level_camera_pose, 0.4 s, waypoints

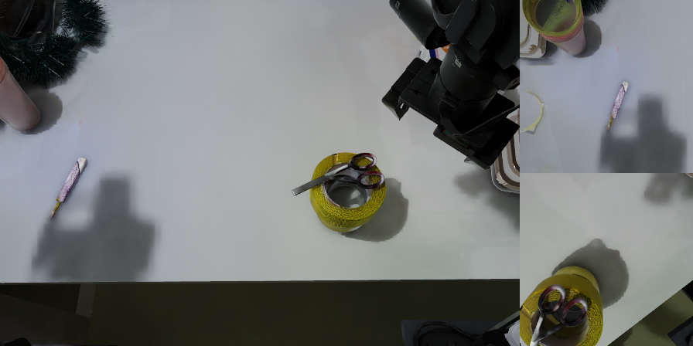R 213 480 268, 14 98 11, 75 -4 -66, 92. L -376 377 252, 0 86 50, 100 -1 1, 92. Camera 699, -2 91 41, 100 2 0
R553620317514598511575496434092 L406594313500586550600499501092

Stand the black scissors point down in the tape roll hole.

R529632316501600499531499405092
